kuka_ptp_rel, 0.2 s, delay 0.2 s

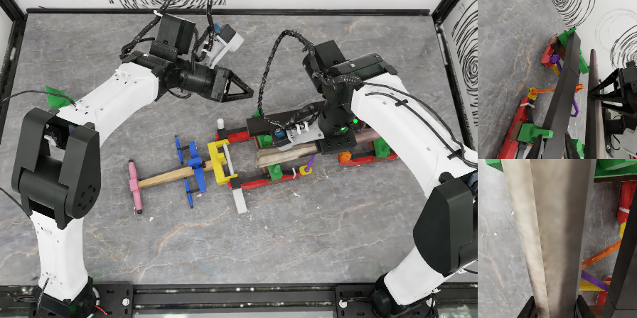R joints 21 103 84 -72 0 -80, 308 -182 122, 0 0 -100, 98 20 0, 32. L joints -23 124 94 -22 57 -8, 414 -26 148, -3 -91 -42, -57 -33 75, 17. Camera -7 5 853, 36 -2 -93, -1 -100 2

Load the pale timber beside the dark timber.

R: PTP_REL {A1 0.02, A2 -0.02, A3 -1.03, A4 1.16, A5 0.00, A6 -0.01}
R: GRIP(17.3)
